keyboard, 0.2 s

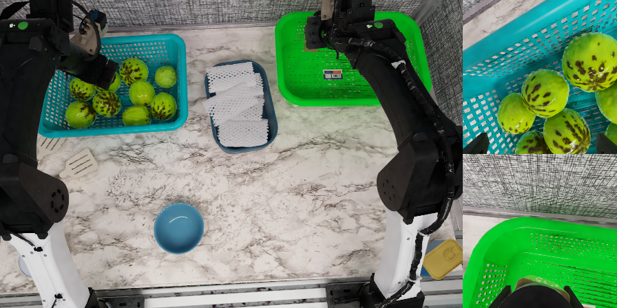R 209 602 493, -10 72 69, 99 1 13, 44. L -327 618 390, -9 93 36, 92 22 -33, 93. Camera 750, 0 96 28, 100 0 0

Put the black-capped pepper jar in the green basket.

R> f1 x44
